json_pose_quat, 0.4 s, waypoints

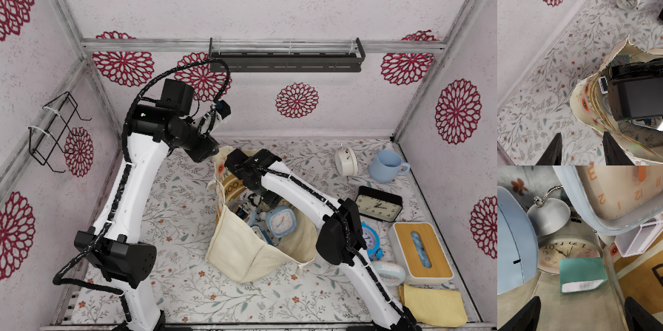R 405 -9 119, 41 -26 -87, 68 73 10, 82. L 401 156 334, 49 -36 -80, -76 -63 -18, 41. Camera -128 62 891, 64 -1 -77, -1 -100 0
{"right": {"position": [0.405, -0.009, 0.119], "rotation": [0.246, 0.366, 0.896, -0.046], "gripper": 0.082}, "left": {"position": [0.401, 0.156, 0.334], "rotation": [0.054, 0.846, -0.427, 0.315], "gripper": 0.041}}

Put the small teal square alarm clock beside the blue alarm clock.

{"right": {"position": [0.426, -0.018, 0.084], "rotation": [0.251, 0.367, 0.895, -0.037], "gripper": 0.083}}
